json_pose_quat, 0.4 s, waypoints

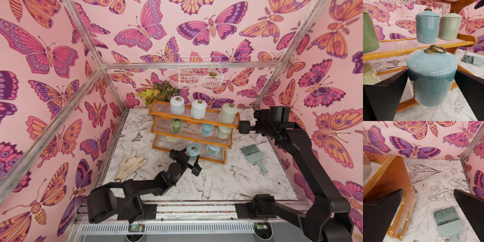R 353 -296 279, 76 3 -65, 4 -100 -1, 86. L 257 15 142, 80 -58 -17, -59 -81 0, 72. Camera -48 69 800, 63 0 -77, -1 -100 -1
{"right": {"position": [0.353, -0.296, 0.279], "rotation": [0.012, -0.909, -0.015, -0.416], "gripper": 0.086}, "left": {"position": [0.257, 0.015, 0.142], "rotation": [0.198, 0.726, -0.236, 0.615], "gripper": 0.072}}

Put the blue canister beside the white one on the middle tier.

{"right": {"rotation": [0.011, -0.909, -0.015, -0.417]}, "left": {"position": [0.276, 0.027, 0.214], "rotation": [0.173, 0.735, -0.209, 0.622], "gripper": 0.058}}
